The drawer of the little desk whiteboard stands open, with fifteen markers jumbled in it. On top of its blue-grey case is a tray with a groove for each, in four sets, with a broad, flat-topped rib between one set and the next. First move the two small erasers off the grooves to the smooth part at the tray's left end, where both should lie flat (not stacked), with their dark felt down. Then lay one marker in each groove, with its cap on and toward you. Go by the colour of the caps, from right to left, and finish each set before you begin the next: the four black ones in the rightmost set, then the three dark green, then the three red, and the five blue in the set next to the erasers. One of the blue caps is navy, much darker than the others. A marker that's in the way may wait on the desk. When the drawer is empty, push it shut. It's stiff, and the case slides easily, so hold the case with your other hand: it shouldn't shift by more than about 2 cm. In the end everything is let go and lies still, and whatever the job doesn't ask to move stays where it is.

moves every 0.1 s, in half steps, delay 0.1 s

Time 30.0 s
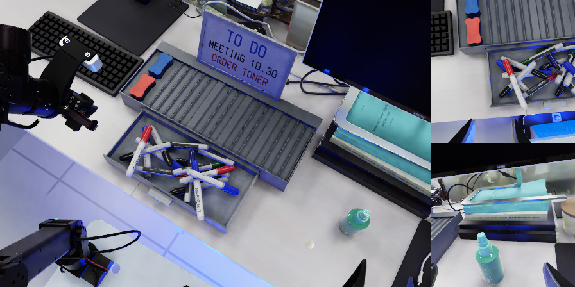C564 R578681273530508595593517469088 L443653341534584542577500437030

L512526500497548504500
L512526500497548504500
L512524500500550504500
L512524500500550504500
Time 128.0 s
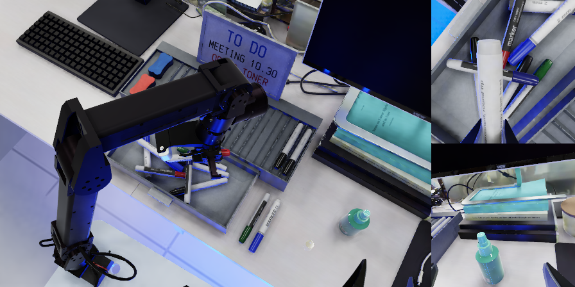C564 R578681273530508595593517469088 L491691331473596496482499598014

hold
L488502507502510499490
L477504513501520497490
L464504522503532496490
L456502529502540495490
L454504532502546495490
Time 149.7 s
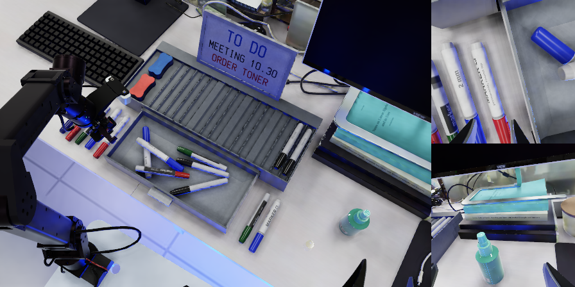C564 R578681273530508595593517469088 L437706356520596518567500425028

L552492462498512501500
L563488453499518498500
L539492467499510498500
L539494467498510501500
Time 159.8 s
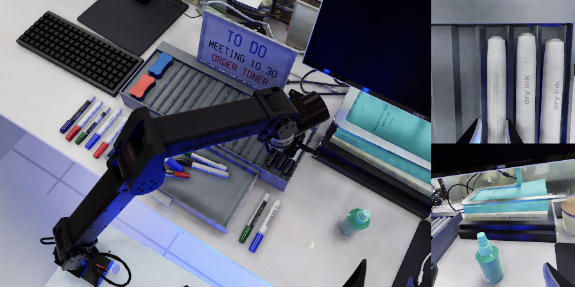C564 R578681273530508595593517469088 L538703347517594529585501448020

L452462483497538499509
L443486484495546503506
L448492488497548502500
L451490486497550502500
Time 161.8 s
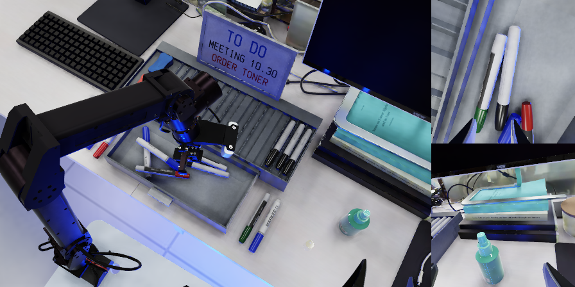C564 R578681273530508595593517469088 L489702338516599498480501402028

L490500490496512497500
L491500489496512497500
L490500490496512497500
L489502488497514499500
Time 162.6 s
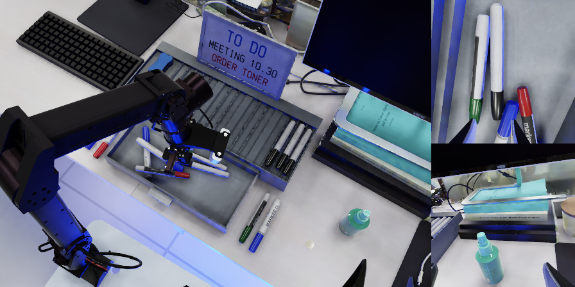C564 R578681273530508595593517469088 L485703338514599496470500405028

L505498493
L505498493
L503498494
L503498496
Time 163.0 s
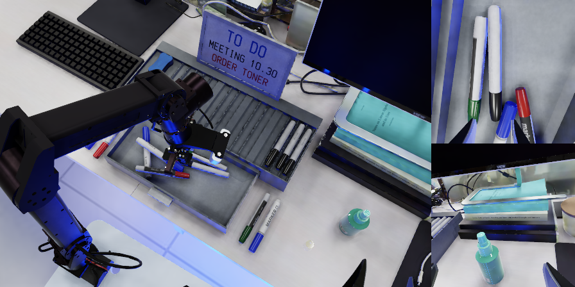C564 R578681273530508595593517469088 L485703337515599495470499405028

hold
hold
hold
L494520501
L489542504
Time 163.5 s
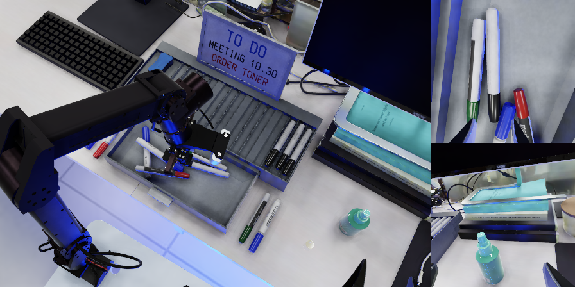C564 R578681273530508595593517469088 L485703337516599494469499405028

L491556505
L499560507
L505550504
L506540503
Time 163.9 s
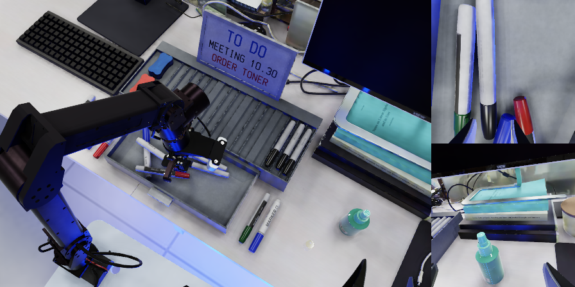C564 R578681273530508595593517469088 L484714337515599494469499405028

L506528503
L505526502
L503516501500500500478
L500510500500500500478
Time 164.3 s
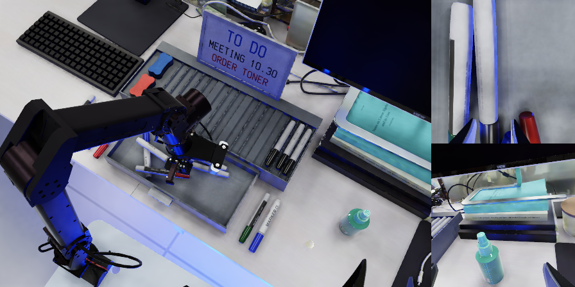C564 R578681273530508595593517469088 L485717337516599494469500405019

L500506500500500500488
L497506499500498500492
L497506499500498500493
L499506498500500500492
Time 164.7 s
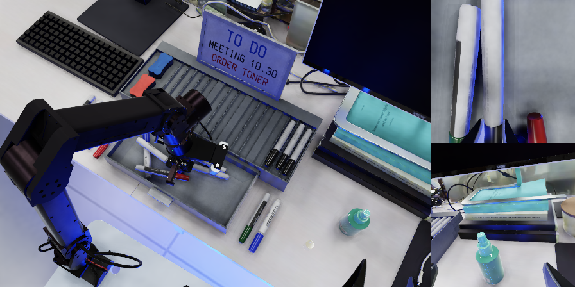C564 R578681273530508595593517469088 L485717337516598495469500405015

L500484500
L500462500
L506422499498492501490
L513394499500486500490
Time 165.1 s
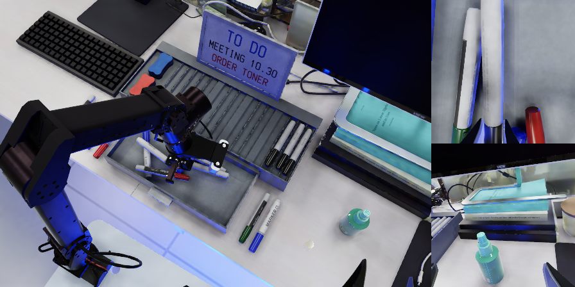C564 R578681273530508595593517469088 L486711338517598495469500405015

L521390500498476501490
L522400499497470504490
L511444499497478504490
L498484497498488505490
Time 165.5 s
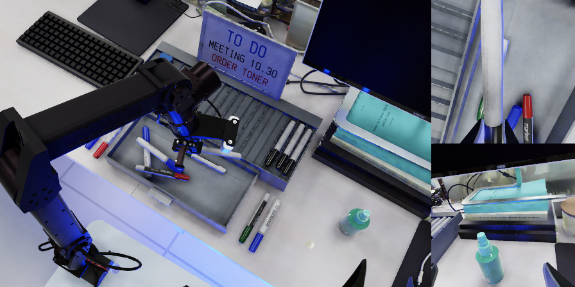C564 R578681273530508595593517469088 L491694338519598497480501402015

L492502498498494505490
L497500502
L497500502
L497500504
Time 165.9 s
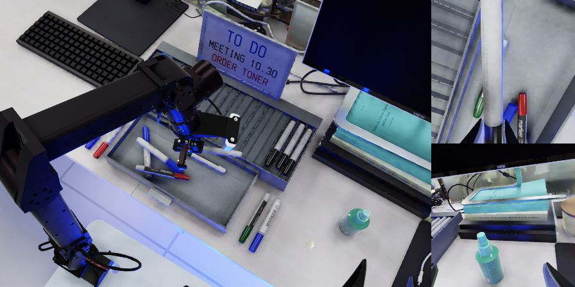C564 R578681273530508595593517469088 L491693337517598496484499401015

hold
hold
hold
hold
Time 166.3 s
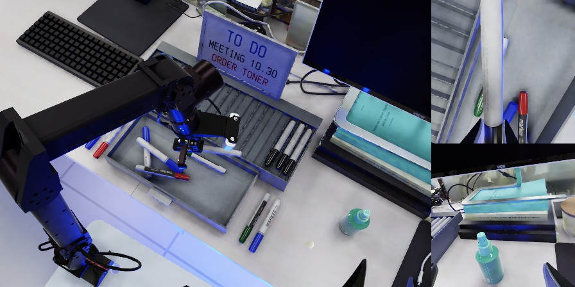C564 R578681273530508595593517469088 L490693338517599497484499401015

L510500501500492500490
L523502504500482500490
L537502505500470500490
L548502508501460497490
L553502509501454497490
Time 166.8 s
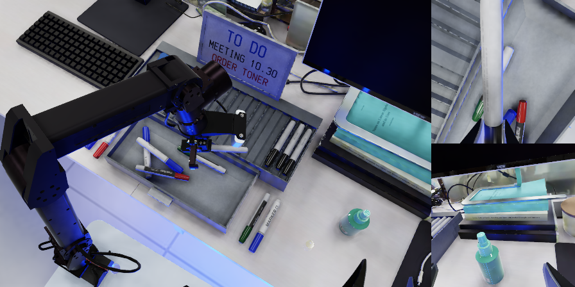C564 R578681273530508595593517469088 L496693338516599499499499400015

L553502509501454497490
L551502510501454497490
L550502511501454497490
L551502510501454497490
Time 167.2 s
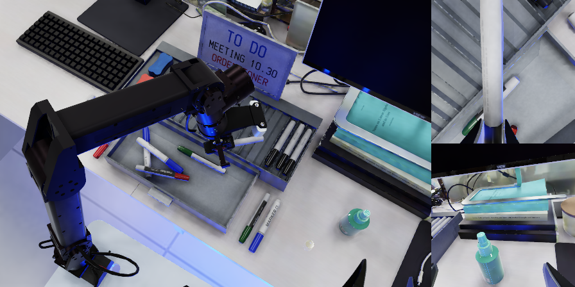C564 R578681273530508595593517469088 L504694339516599503523500403015

L550502509501454497490
L550502509501454497490
L548502508500452500490
L548502508500454500490
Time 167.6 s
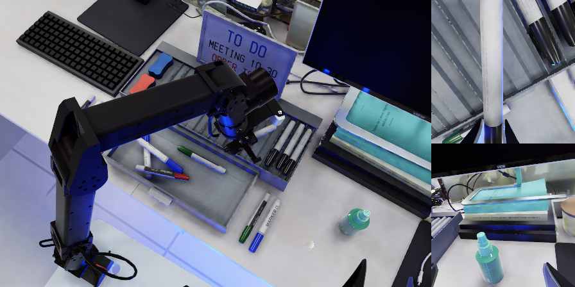C564 R578681273530508595593517469088 L516695341515598509552500415015

L547502506500454500490
L545502507500454500490
L545502507500454500490
L541508507500456500490
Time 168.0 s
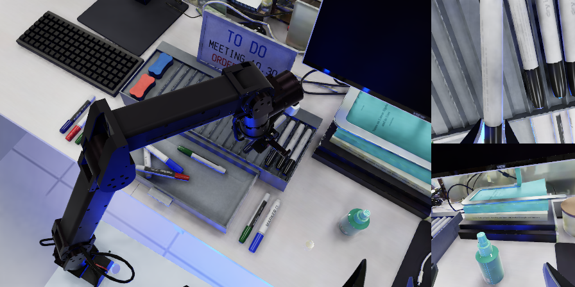C564 R578681273530508595593517469088 L524695342513598512571499430015

L536516507500460500490
L521526504501474502490
L508530502501486502490
L504526503502494499490
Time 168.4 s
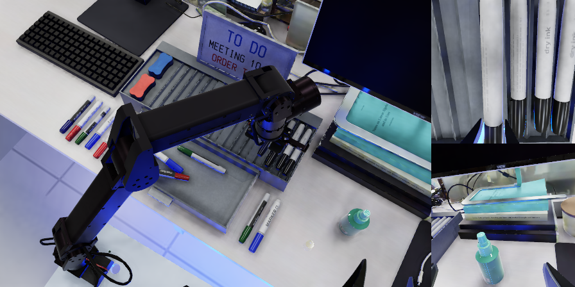C564 R578681273530508595593517469088 L530699343510599514584499446015

L505522504
L505516504
L503512505
L503512505
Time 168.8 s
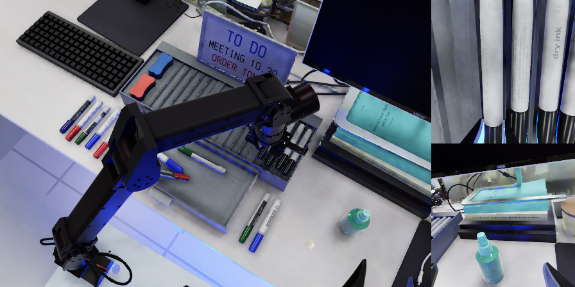C564 R578681273530508595593517469088 L530704343509599514585499447015

L502512503
L503512505
L500508504503498501514
L500502504502498499506
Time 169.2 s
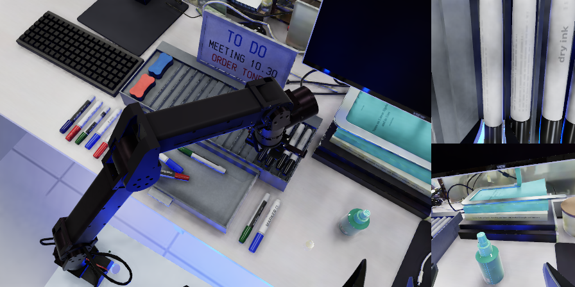C564 R578681273530508595593517469088 L531706343510599514585499447016

L499500503
hold
hold
hold
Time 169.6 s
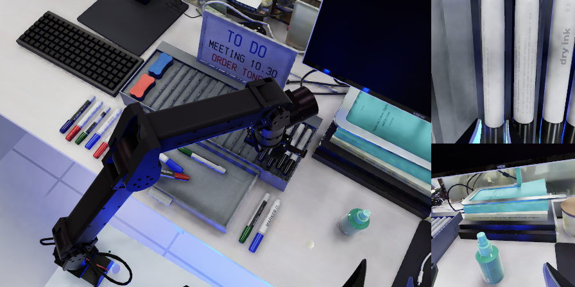C564 R578681273530508595593517469088 L531706343510598514585499448021

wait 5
L496476497
L496454493
L490454465502500499508
L485470435500500500508
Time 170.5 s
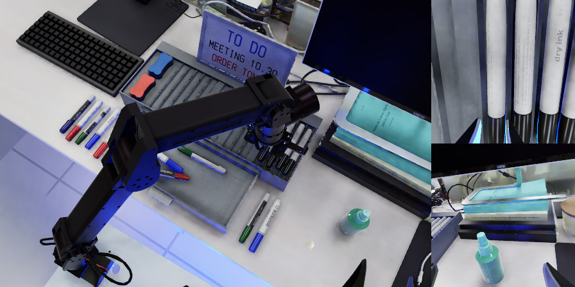C564 R578681273530508595593517469088 L529701342510598515586500448023

L488486429498502501506
L490498432
L488504433
L489506431
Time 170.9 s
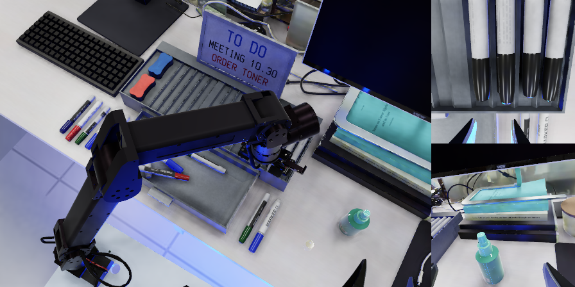C564 R578681273530508595593517469088 L526700328509599514585500447028

L493508429
L490512432
L491512439
L494512448
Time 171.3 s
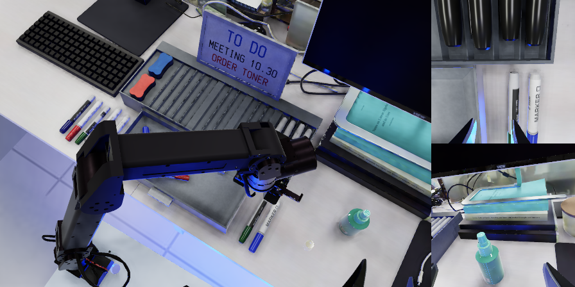C564 R578681273530508595593517469088 L524702315509599515585500447029

L496510459
L495510466
L496508472
L498504480
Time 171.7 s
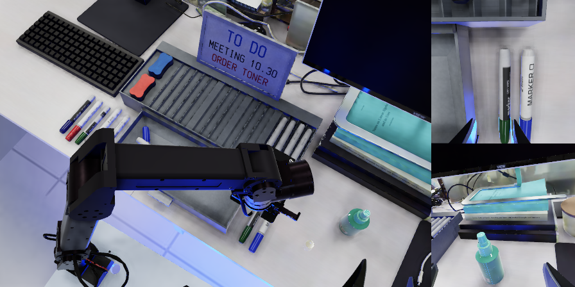C564 R578681273530508595593517469088 L523704308509598515585500447029

L498502485
L498502485
L497504483
L497506483
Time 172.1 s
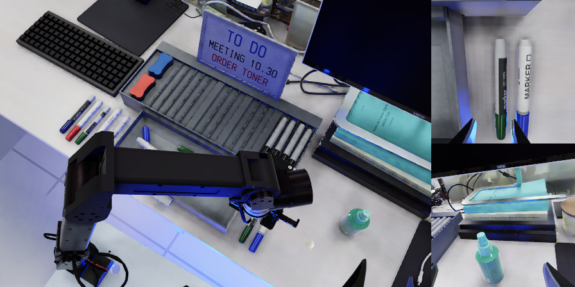C564 R578681273530508595593517469088 L522705305509598515585500447029

L498504485498500501500
L499502489
L499502494
L499502494
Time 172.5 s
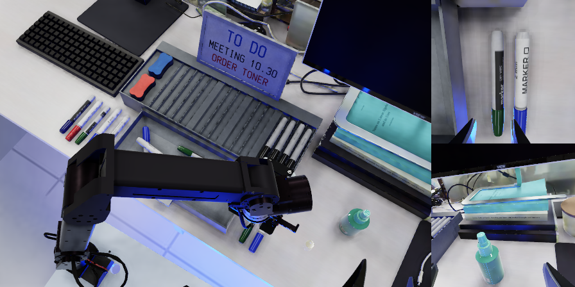C564 R578681273530508595593517469088 L522706304509598515585500448028

L499502494
L500500496
L498500497
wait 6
L502522503
L506544506
L509556509
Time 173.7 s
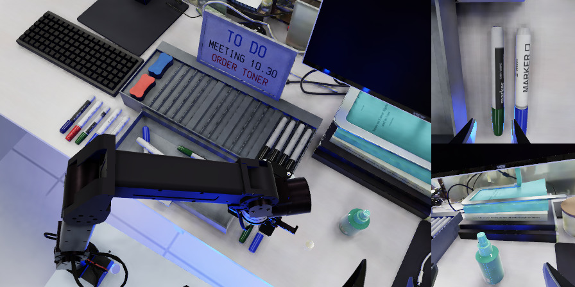C564 R578681273530508595593517469088 L522709303509599514585500448029

L510560510
L510548510
L509538509
L508528507
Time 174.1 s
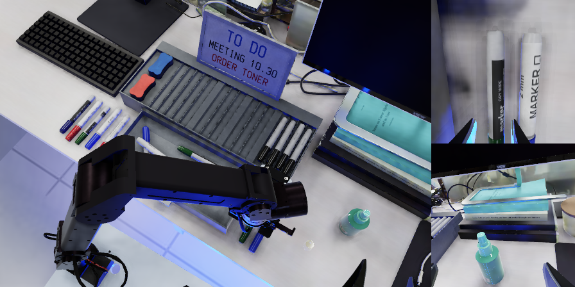C564 R578681273530508595593517469088 L523718304509599514586500448029

L507524505
L505516504500500500478
L502508503500500500478
L502504503500500500488
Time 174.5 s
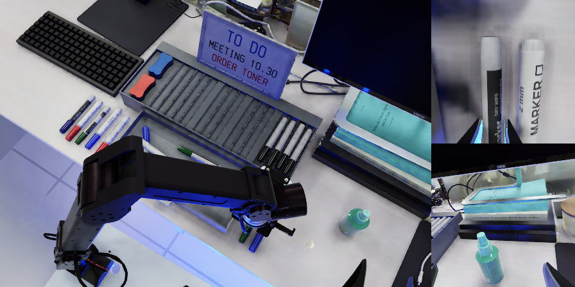C564 R578681273530508595593517469088 L523720305509599514586500448013

L502504503500500500494
L501504502500500500494
L502504503500500500494
L501488502
L501470502
L500440509
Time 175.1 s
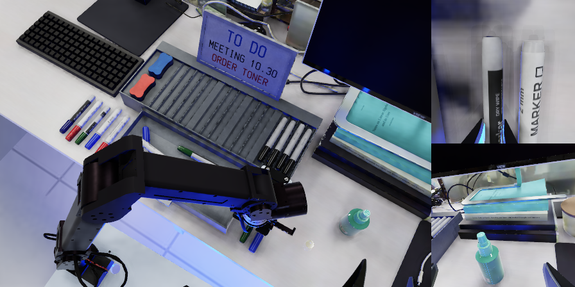C564 R578681273530508595593517469088 L523720305509599514586500448013

L500414516
L499412535
L494426547
L493458533
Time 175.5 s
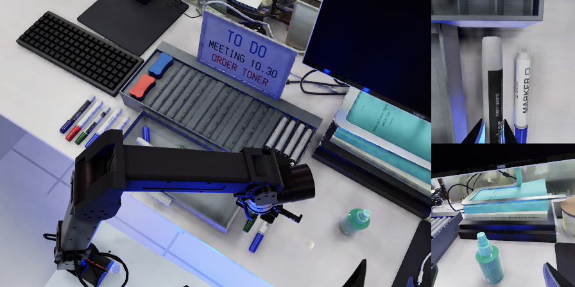C564 R578681273530508595593517469088 L524706310510599514586499449013

L495480512
L497492504
L497496499
L498496501
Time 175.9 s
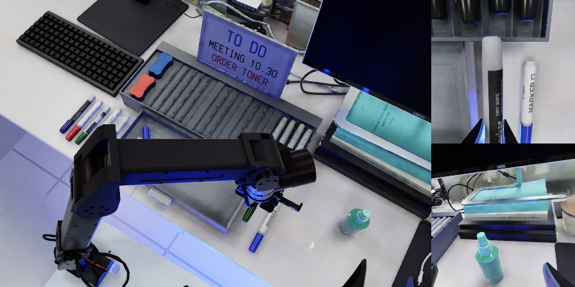C564 R578681273530508595593517469088 L524703313509599514586499448013

L498496501
L498496501
L500496500
L500496500
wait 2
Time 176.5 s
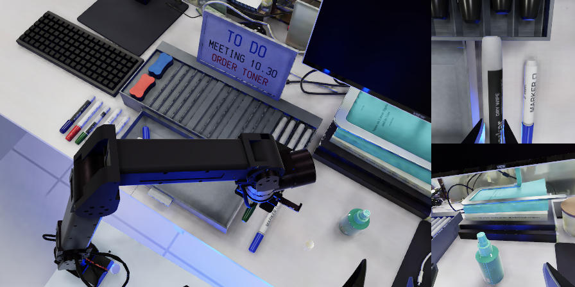C564 R578681273530508595593517469088 L524703313509599514586500448013

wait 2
L502490529
L503480555
L503482576
L500490573
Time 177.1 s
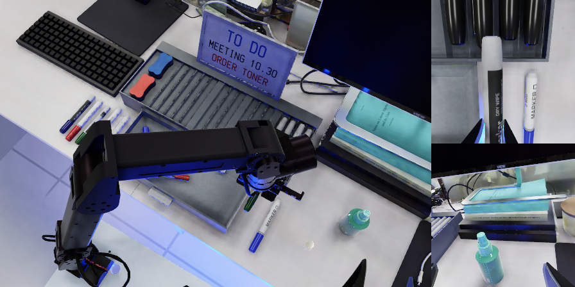C564 R578681273530508595593517469088 L525698322510598516586499449013

L501492568499504503490
L499494548
L501498552
L503500560
